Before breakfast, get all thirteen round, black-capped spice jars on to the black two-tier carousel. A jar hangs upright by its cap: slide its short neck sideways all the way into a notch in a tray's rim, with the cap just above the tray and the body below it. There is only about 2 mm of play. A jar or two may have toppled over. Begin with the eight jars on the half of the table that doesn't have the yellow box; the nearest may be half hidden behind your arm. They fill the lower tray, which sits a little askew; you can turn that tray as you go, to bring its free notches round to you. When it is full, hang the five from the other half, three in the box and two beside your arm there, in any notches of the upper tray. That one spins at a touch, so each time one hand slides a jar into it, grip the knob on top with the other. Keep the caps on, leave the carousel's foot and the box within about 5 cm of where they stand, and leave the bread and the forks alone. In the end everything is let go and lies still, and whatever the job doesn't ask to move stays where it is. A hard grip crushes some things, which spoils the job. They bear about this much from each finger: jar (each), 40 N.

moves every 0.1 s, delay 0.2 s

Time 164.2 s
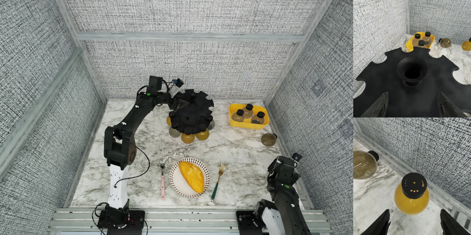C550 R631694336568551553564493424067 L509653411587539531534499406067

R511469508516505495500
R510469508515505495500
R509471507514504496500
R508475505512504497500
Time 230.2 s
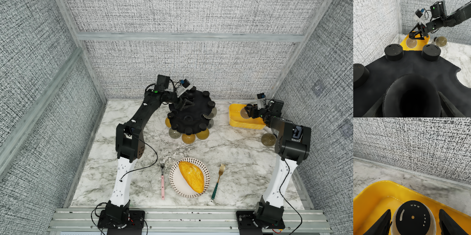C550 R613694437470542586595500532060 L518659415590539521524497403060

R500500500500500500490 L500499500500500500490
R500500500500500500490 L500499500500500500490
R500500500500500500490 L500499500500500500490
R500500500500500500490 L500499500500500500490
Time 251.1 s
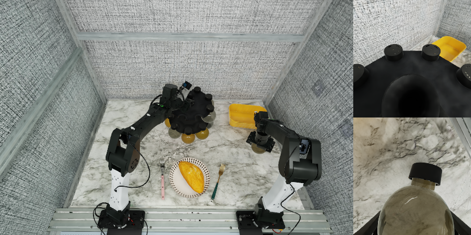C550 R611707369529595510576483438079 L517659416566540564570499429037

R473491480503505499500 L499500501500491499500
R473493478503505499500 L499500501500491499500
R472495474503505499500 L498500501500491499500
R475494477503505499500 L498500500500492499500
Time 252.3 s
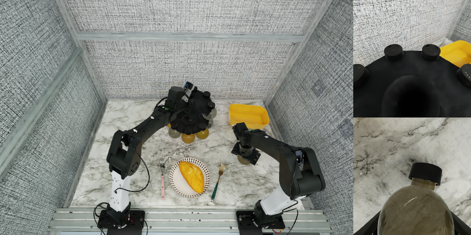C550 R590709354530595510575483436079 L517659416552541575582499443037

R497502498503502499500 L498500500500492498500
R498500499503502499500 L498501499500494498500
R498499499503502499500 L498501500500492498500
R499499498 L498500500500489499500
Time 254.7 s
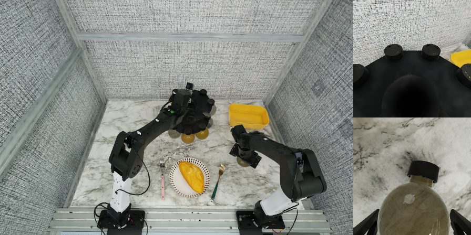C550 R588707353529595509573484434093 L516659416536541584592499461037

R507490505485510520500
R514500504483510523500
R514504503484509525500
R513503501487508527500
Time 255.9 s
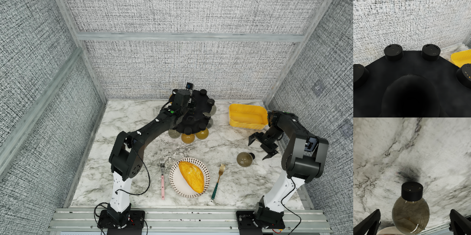C550 R603700360477597489554503416093 L516659416536541584592499461037

R499505502499502511500
R496508502499502511500
R497511503499503511500
R497512503499503511500
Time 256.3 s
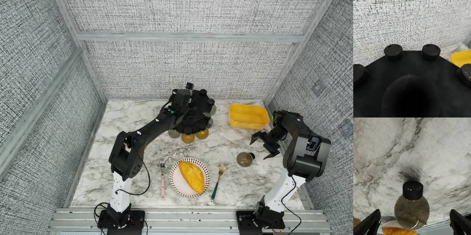C550 R605700360470595490550506414093 L516659416536541584592499461037

R497510503500502509500
R497508503500501508500
R496507503500500506500
R496507502500500506500
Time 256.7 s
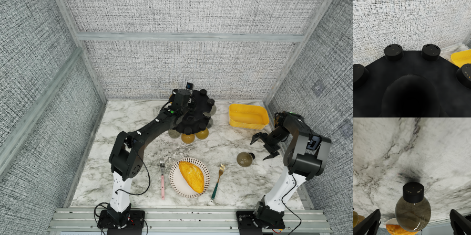C550 R605702360465593490548508413093 L516659416536541584592499461037

R497507502499500505500
R497507502499500505500
R498506502499500504500
R499503502
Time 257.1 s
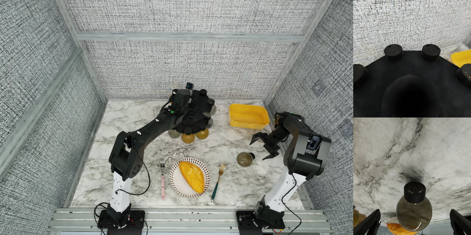C550 R604703360462592489547509412093 L516659416536541584592499461037

R500499502
R500498502
R501498502
R501499502
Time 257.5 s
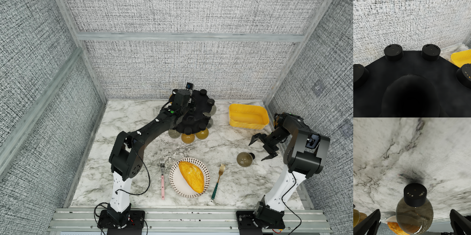C550 R604704360460591489547510412093 L516659416536541584592499461037

hold
hold
hold
hold
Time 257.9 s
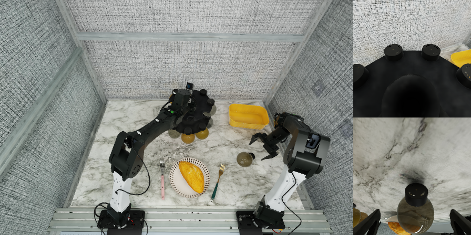C550 R604703361461591490547511412093 L516659416536541584592499461037

R498507498500501500495
R495515496499501501495
R493521495498501502490
R491522493497501503490
R491520495498502502490
R493514496499502502490
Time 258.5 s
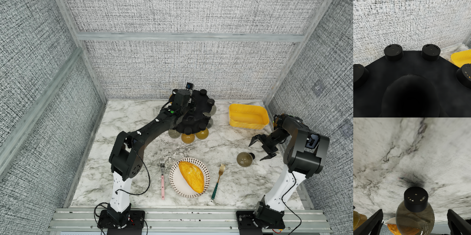C550 R604707361460591490547511412081 L516659416536541584592499461037

R493512497499502501490
R493511498499501501490
R492512496498501501490
R491513495497501501494
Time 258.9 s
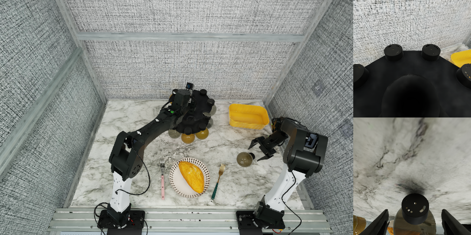C550 R603710361459591491546512412067 L516659416536541584592499461037

R490514494497501501500
R491512494
R493509494
R494506495
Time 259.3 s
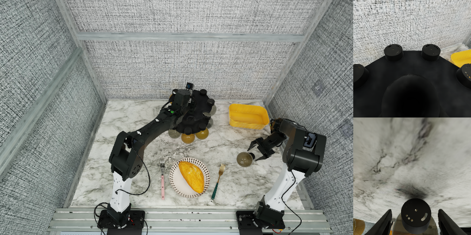C550 R602713360459591490546512412061 L516659416536541584592499461037

R494505495
R494505495497501501500
R494505494497501501500
R495504495
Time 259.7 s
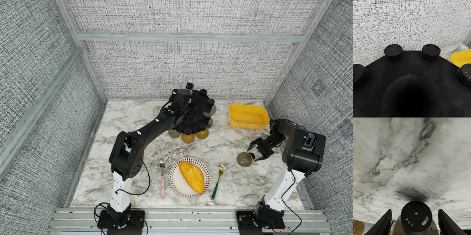C550 R602714360459591491546512412061 L516659416536541584592499461037

R497502496
hold
hold
hold
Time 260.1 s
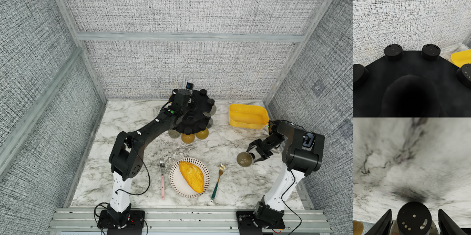C550 R600715359458590489545510411061 L516659416536541584592499461037

hold
R500500500500500500495
R500500500500500500495
R500500500500500500490
R500500500500500500490
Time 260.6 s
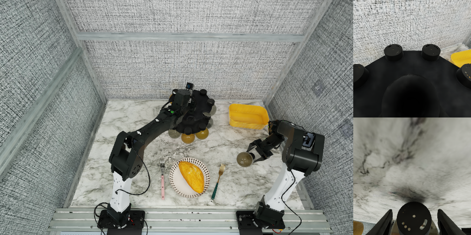C550 R600715359458590489545510411057 L516659416536541584592499461037

R500500500500500500490
R500500500500500500490
R500500500500500500490
R500500500500500500492
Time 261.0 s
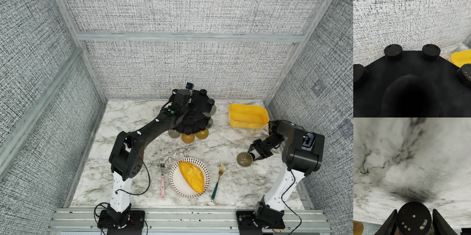C550 R600715359458590489545510411042 L516659416536541584592499461037

R500500500500500500494
R500500500500500500495
R500500500500500500495
R500492500500500500505
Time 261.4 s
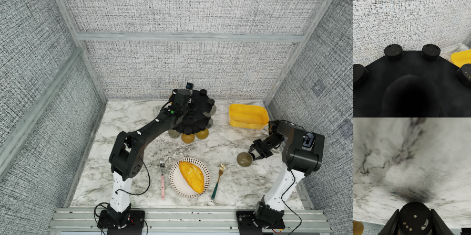C550 R600715359458590489545510411041 L516659416536541584592499461037

R500483500
R496473502506497499500
R492464505512494498500
R485458509519490497500
R480459510523487497500
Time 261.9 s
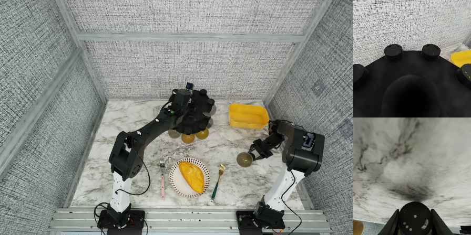C550 R600712359459591490546511412041 L516659416536541584592499461037

R477466511524485497500
R478472514525485497500
R480474516526485497500
R482474518528485497500
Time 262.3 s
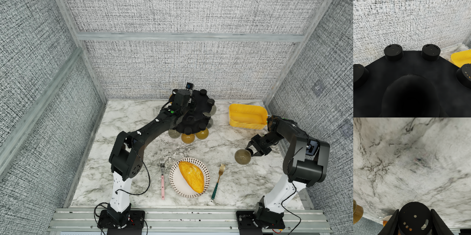C550 R591701361462592504559528424041 L516659416536541584592499461037

R483473519529485497500
R483473520529484496500
R483472520530484496500
R483472521530484496500
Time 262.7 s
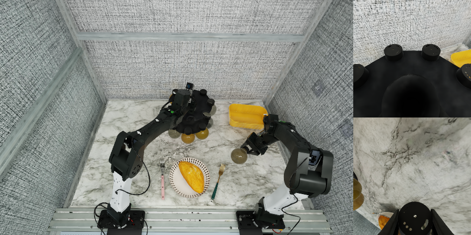C550 R586697362463591517568539438041 L516659416536541584592499461037

R483471521531484496500
R484470522531484496500
R483470522532484496500
R484469522532484496500
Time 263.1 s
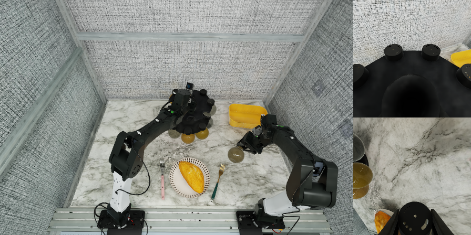C550 R579692365461586533578550461041 L516659416536541584592499461037

R483468522533484496500
R483466523533484496500
R482465523534484495500
R482464523534484495500
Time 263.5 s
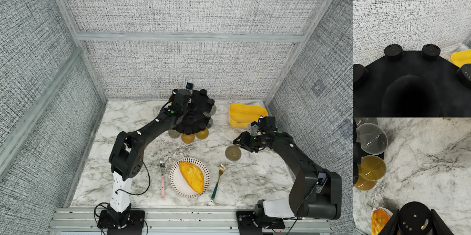C550 R574688367458580544582553481041 L516659416536541584592499461037

R482463523535484495500
R482461523535484496500
R481460523536484496500
R480458522536484496500
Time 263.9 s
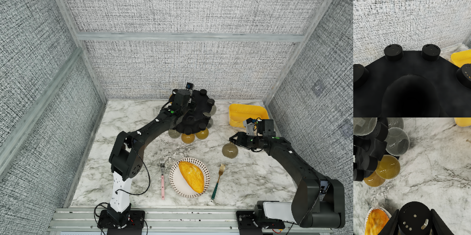C550 R569684370454570554585552505041 L516659416536541584592499461037

R479456522537485496500
R479454521538485496500
R479452521538486496500
R478451520539486497500
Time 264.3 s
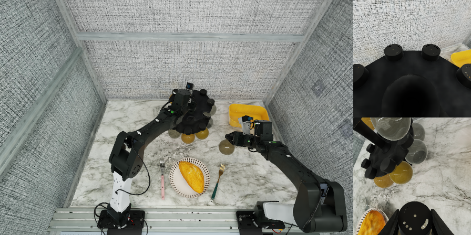C550 R562680374447557563584545531041 L516659416536541584592499461037

R477449520539486497500
R477449519539486497500
R475448519539487497500
R474450518538488497500
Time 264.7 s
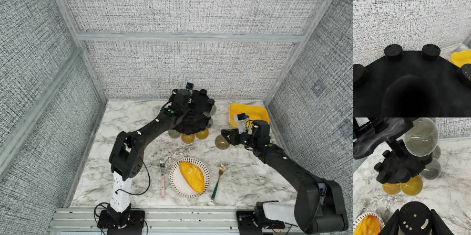C550 R556673377440543567580534550041 L516659416536541584592499461037

R474453518536489498500
R476455518534490499500
R480458518531492499500
R486460514527495500500
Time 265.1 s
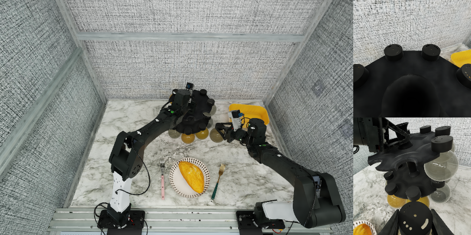C550 R547668381432527568573517566041 L516659416536541584592499461037

R488460514522497500500
R490461514519499501500
R490464515516499501500
R492467515515500501500
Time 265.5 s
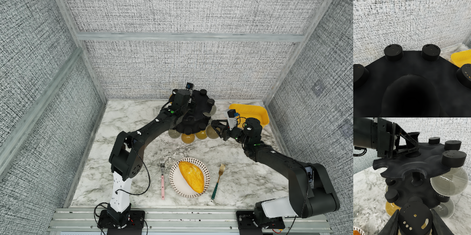C550 R544666383429522567570511570041 L516659416536541584592499461037

R494468516514501501500
R495468516514502501500
R495468516514502501500
R496467514513502501500
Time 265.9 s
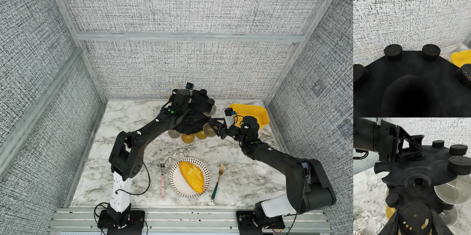C550 R541666385428521566569510572041 L516659416535541584592499462037

R498468513513503501500
R499469511513503501500
R500471510512503501500
R500472510512503501500
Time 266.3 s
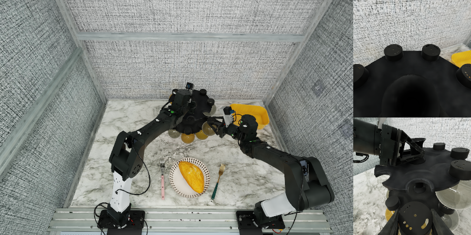C550 R540665386428521566568510572041 L516659417535540584592499462037

R500472510512502501500
R500472510512502501500
R500473508511501501500
R500479505509501501500
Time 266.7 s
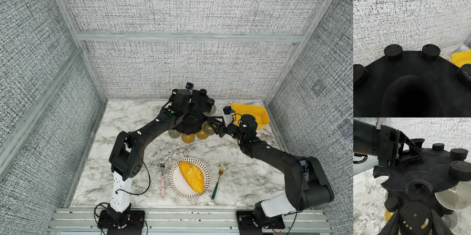C550 R540661388429517568570506571041 L516659417535540584592499462037

R501494500503500500500
R501504497
R501507497
R501507497
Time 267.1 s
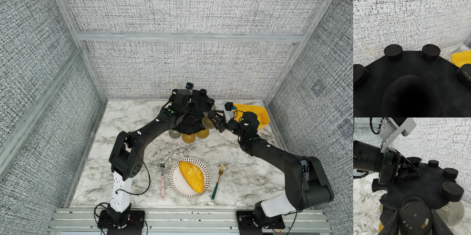C550 R540656390429511570570501571041 L516659417535540584592499462037

R501507497
R501507497
R501507497
R501506497
R501503498
hold
R500498499
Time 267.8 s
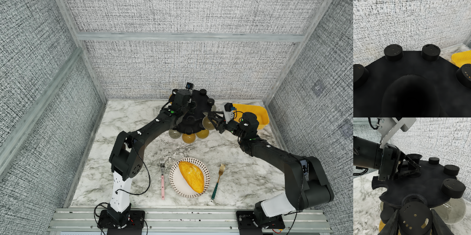C550 R540659389429514569570502571041 L516659417535540584592499462037

R500497499
R500498500
hold
hold
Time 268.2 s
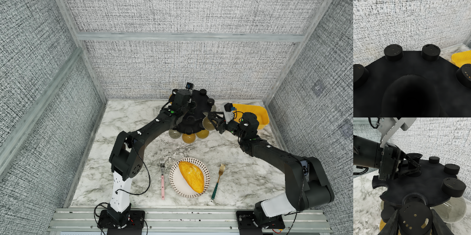C550 R540658389429514569570502571041 L516659417535540584592499462037

hold
R495499504
R492499508
R489500512
R487500515
R490499514
R493498514
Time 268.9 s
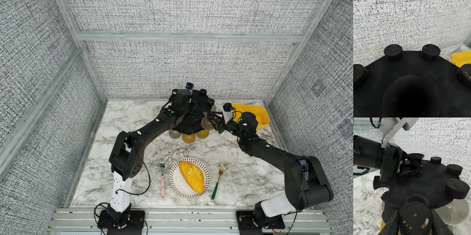C550 R537659390428514568569503572041 L516659417535540584592499462037

R494497513
R492499514
R492498514
R491498514
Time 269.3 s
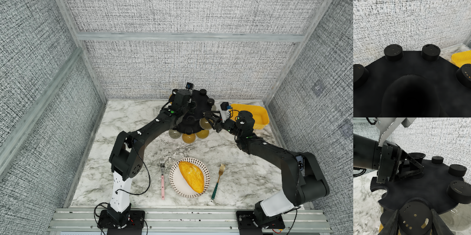C550 R536659392428514568569502572041 L516659417535540584592499462037

R491498512
R492498511
R493498510
R495498509 L502500498
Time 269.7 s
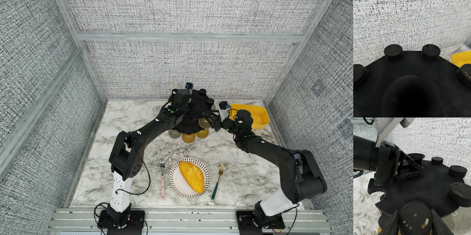C550 R535659393429514569570502572041 L515659417535540585593499462037

R496498508 L502500498
R497498506 L501500498
R499498503
R500498502
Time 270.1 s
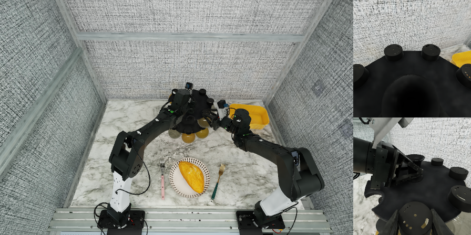C550 R533659395429514569570502572041 L515659417535540585593499462037

L501500499
L501500499
hold
hold
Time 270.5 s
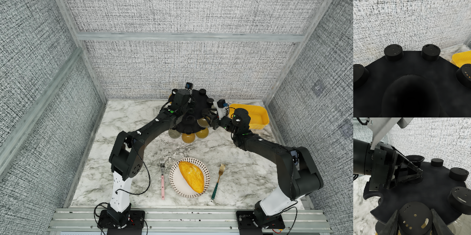C550 R533659396429514569570502571041 L515659417535540585593499462037

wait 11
R500500499500500500528
R501500499500500500528
R506499494500500500518
R511498489
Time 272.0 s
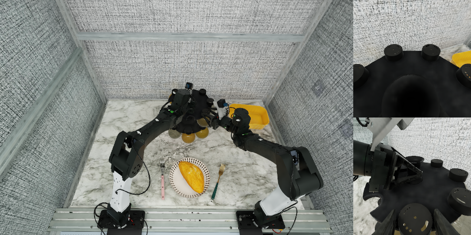C550 R533659396429513569570502571067 L515659417535540585593499462037

R520493479
R528488470
R523491474
R520495474497498498500
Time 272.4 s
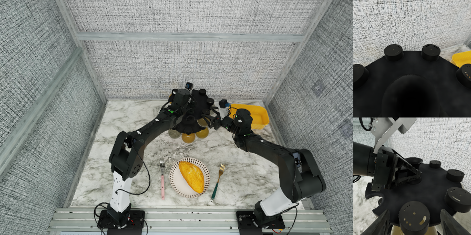C550 R539654392430510571571501570068 L515659417535540585593499462037

R517504475495497498500
R519510474493498497500
R517508475494498498500
R509509481495497498500
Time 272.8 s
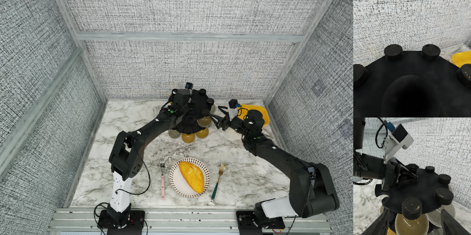C550 R545649386431509571572501570068 L515659417535540585593499462037

R508512483495497498500
R508516484495498497500
R509515483495498497500
R509512483496498498500
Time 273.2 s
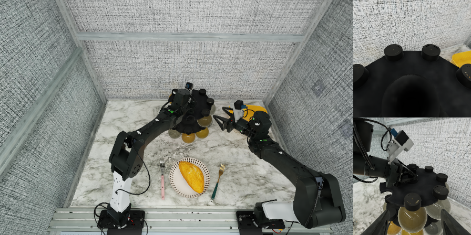C550 R547648384430510571571501570068 L515659417535540585593499462037

R508511485496498498500
R508513485496498498500
R507513485496498498500
R505513487496498498500
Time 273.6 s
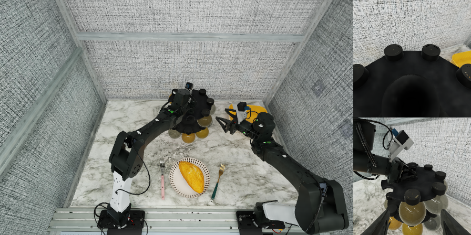C550 R550647381430510571571501570068 L515659417535540585593499462037

R503513489496498498500
R502514491496498498500
R502514492496499498500
R502513492497499498500
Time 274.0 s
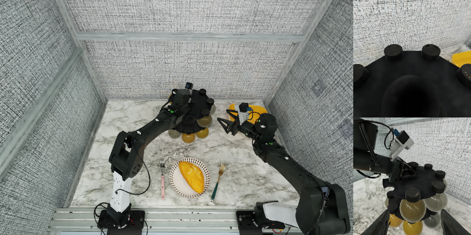C550 R550647380430511570571501571068 L515659417535540585593499462037

R502513492497499499500
R502511493497499499500
R501507496
R500503498
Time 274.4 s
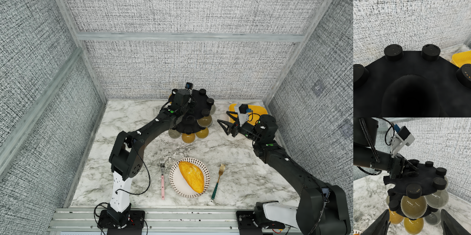C550 R551650378429513570570502571068 L515659417535540585593499462037

hold
hold
hold
hold
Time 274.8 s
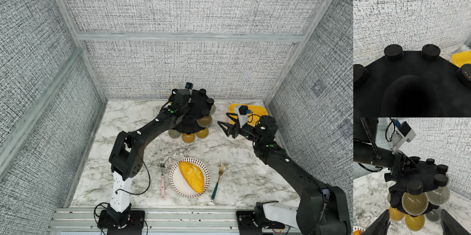C550 R551651378429514569570502571068 L515659417535540585593499462037

L500500499500500500531
L500500499500500500531
L499496503502499499519
L491486511506496497500
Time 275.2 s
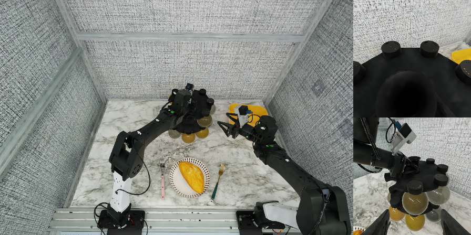C550 R551651378429514569570502571068 L518663414537545581591500459067

L491486512506497497500
L493486510506497497500
L491483503505497497500
L489481495504497498500
